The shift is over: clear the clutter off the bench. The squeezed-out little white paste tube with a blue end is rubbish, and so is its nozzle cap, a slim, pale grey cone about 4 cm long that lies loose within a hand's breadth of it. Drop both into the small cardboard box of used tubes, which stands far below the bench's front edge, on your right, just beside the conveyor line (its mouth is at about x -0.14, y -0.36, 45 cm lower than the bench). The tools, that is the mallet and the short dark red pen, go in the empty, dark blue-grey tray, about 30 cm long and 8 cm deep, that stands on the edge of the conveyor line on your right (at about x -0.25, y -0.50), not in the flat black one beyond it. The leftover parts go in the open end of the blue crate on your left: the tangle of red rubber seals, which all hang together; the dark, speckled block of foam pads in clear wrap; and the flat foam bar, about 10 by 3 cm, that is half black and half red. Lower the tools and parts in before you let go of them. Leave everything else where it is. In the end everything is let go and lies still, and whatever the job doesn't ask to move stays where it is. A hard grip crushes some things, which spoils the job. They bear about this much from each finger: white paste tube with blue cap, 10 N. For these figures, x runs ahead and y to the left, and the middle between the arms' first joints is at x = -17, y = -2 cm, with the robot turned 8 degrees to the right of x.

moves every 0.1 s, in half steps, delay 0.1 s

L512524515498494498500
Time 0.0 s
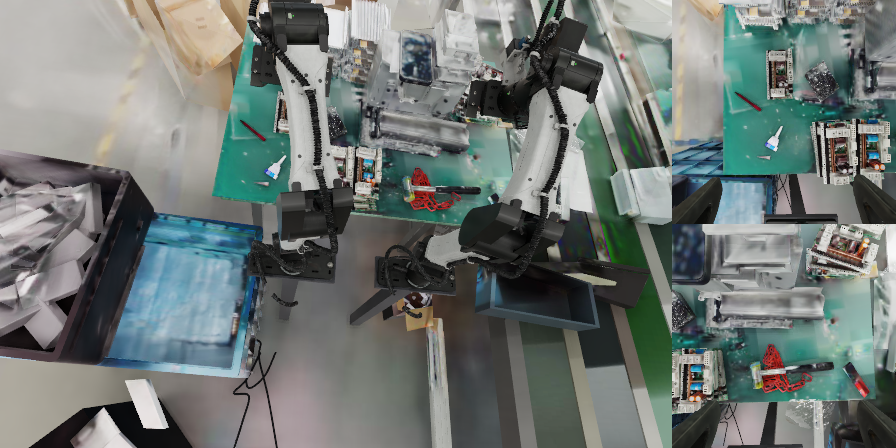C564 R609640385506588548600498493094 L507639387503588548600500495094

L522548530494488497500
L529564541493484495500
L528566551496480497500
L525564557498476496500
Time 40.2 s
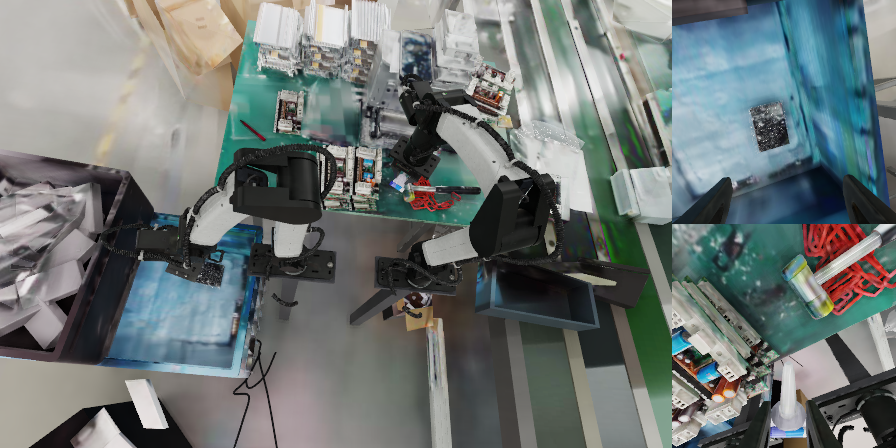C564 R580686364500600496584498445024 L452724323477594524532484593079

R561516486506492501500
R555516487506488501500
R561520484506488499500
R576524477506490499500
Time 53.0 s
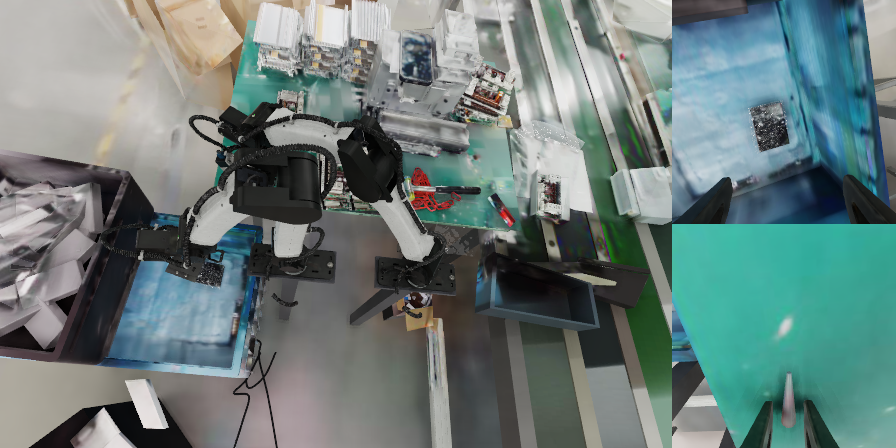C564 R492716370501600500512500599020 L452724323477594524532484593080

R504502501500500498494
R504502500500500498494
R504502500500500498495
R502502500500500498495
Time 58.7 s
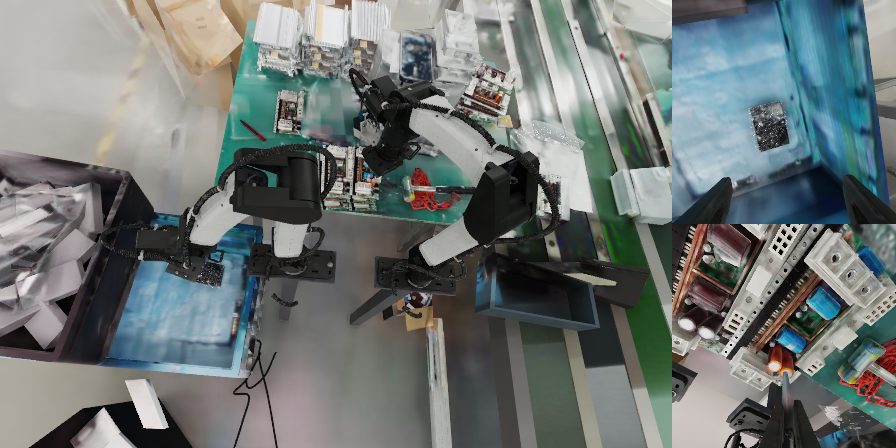C564 R564686367501600498585500552007 L452724323477594524532484593080

R581510484502538500500
R578510482502538500500
R578512480502538500500
R580514476502536502500
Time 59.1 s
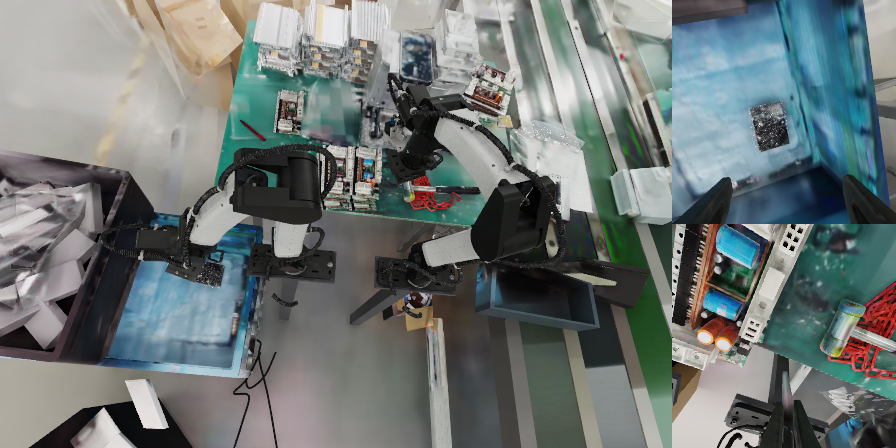C564 R578687364501600499594500534007 L452724323477594524532484593080

R579516474502534500500
R577518472500532500500
R575520471500530500500
R575520471500530500500
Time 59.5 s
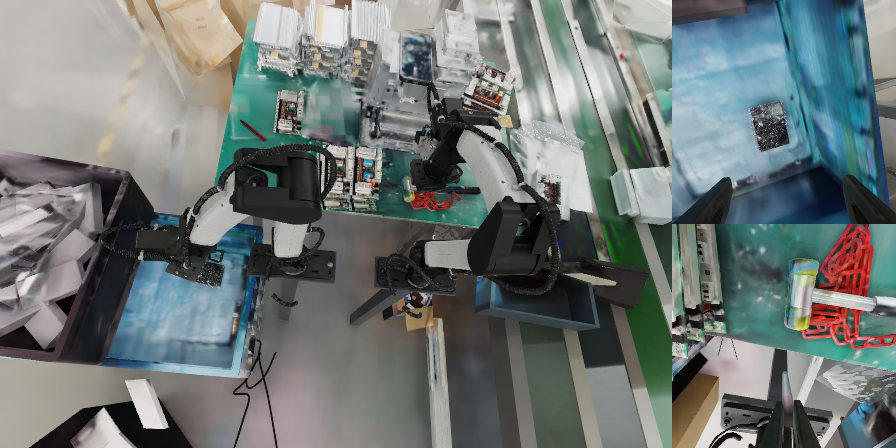C564 R592690359500600498599500512007 L452724323477594524532484593080

R574522467502528500500
R572522465502528500500
R574524463502528500500
R547516476502516500500
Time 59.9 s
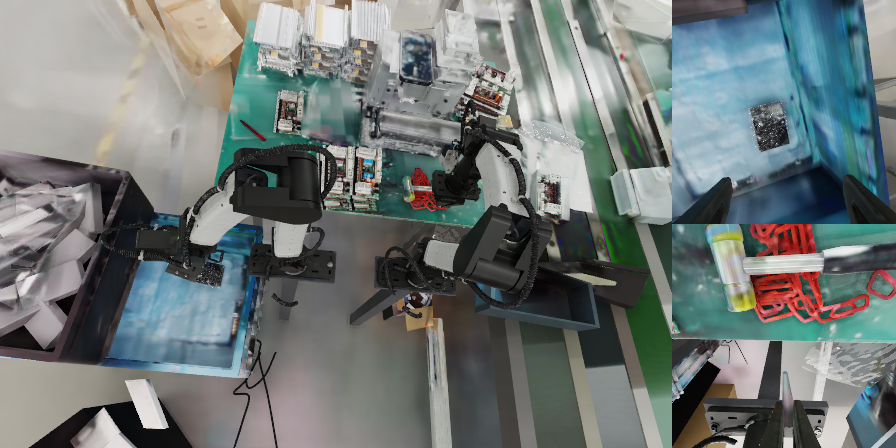C564 R605693353500600498600500492007 L452724323477594524532484593080

R547518476502514500500
R553522471502516500500
R569528457502526500500
R549520470502516500500
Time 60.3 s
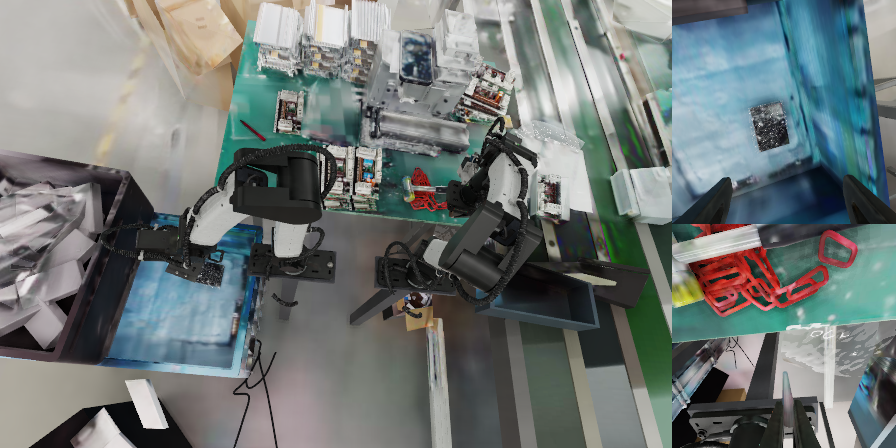C564 R614696347499600498597500477007 L452724323477594524532484593080

R547520472502514498500
R553522469502516498500
R563528458502524498500
R550526468500518500500
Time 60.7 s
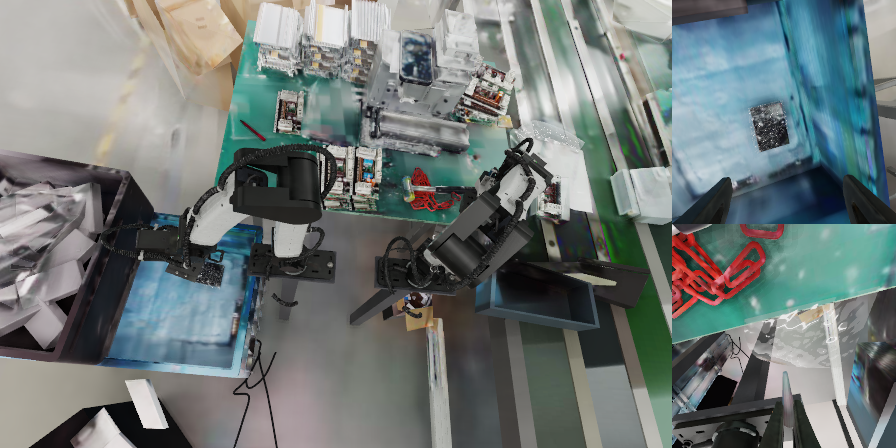C564 R623699341500600499593500464007 L452724323477594524532484593080

R543526475500512500500
R540524479500510500500
R537522477498510500500
R532520480498510500500
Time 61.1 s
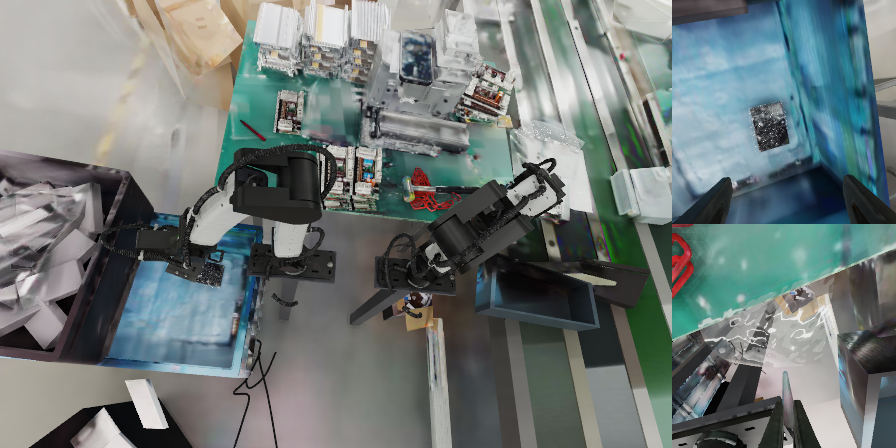C564 R630701336500600500590500456007 L452724323477594524532484593080

R524518485498508500500
R523514487500506500500
R519514488500506502500
R517514488498506502500
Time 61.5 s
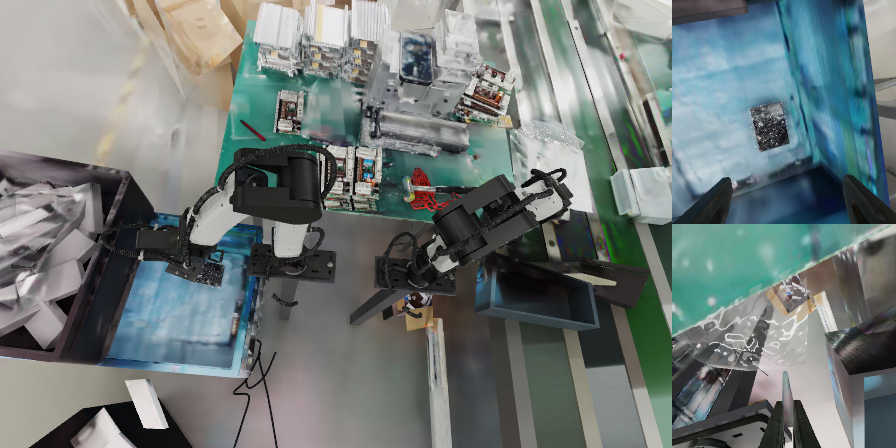C564 R633703334500600500588500452007 L452724323477594524532484593080

R517514488498506502500
R517512490498506502500
R515510492
R509506495
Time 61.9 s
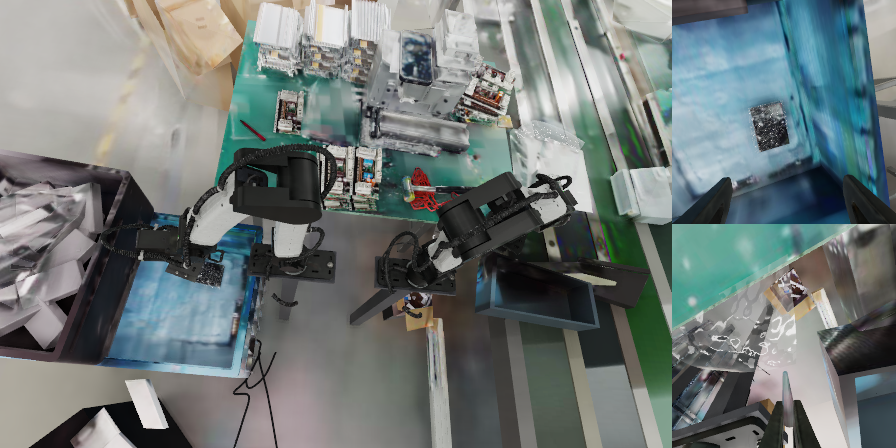C564 R635704332499600499586500449007 L452724323477594524532484593080

R508504499
R506504499
R506504499
R506504499
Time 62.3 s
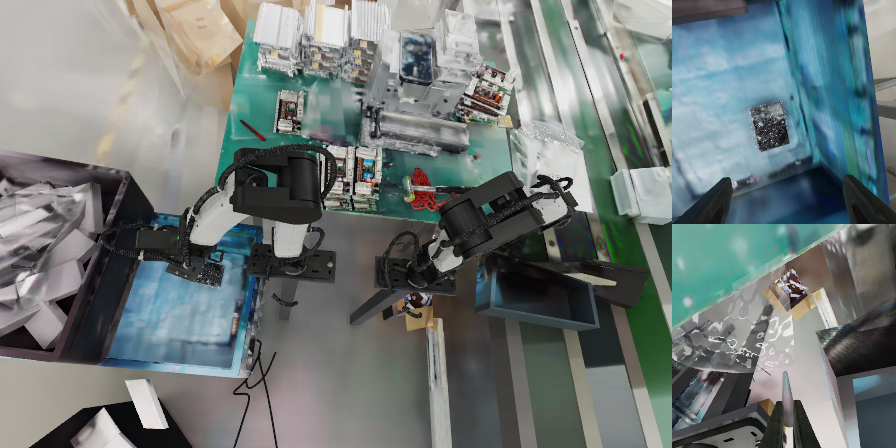C564 R635704332499600499586500450007 L452724323477594524532484593080

R506502499
R504500500500502500518
R504498500500500498518
R504498500500500498511
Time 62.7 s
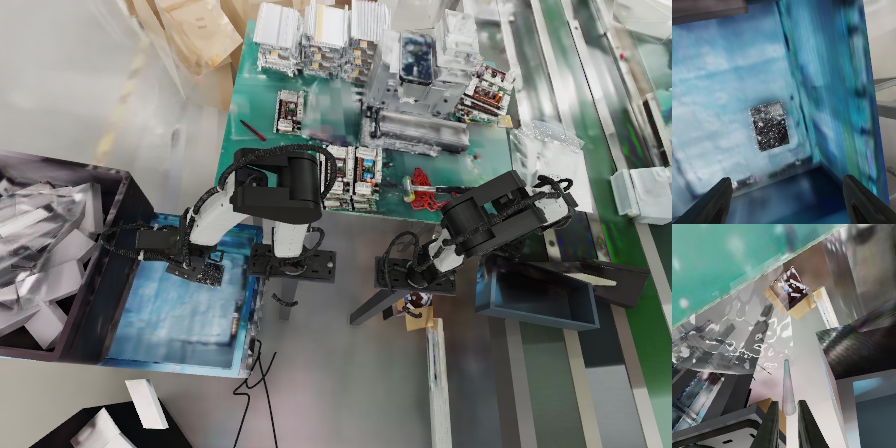C564 R635705332499600499586501449024 L452724323477594524532484593080

hold
hold
hold
hold
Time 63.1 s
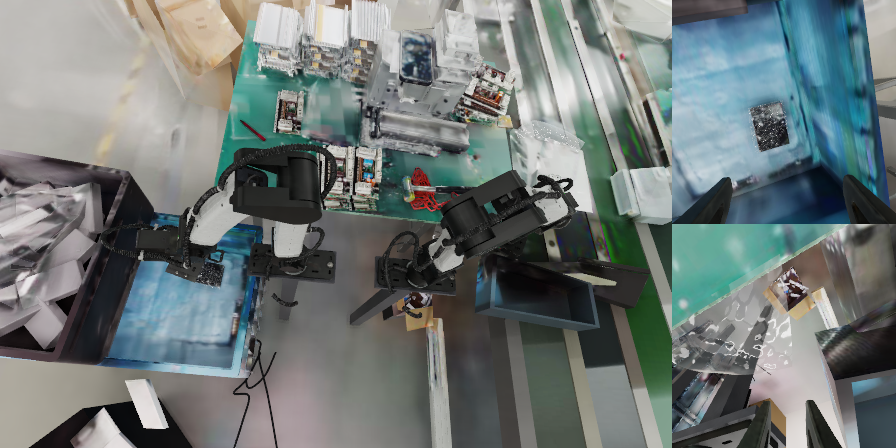C564 R635705332499600499586500449024 L452724323477594524532484593080

hold
hold
hold
R514498518504486500522
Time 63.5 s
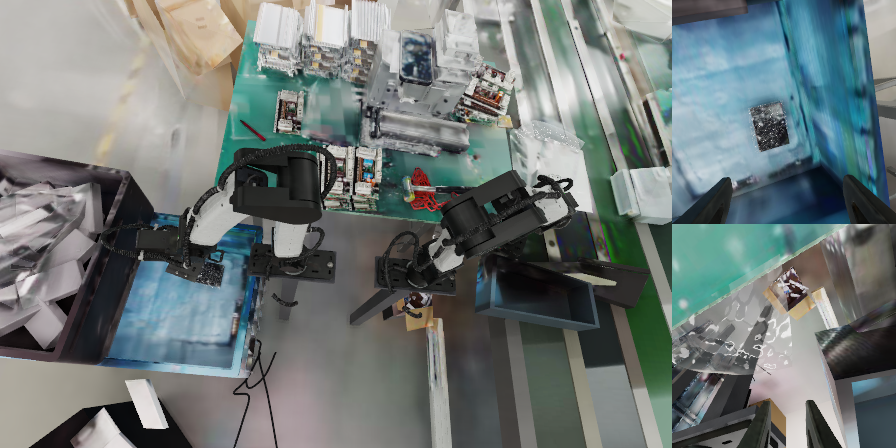C564 R635705332499600499586500449024 L452724323477594524532484593080

R526496535506470501522
R536496550508458503511
R537498558508452503500
R534500562511448505500
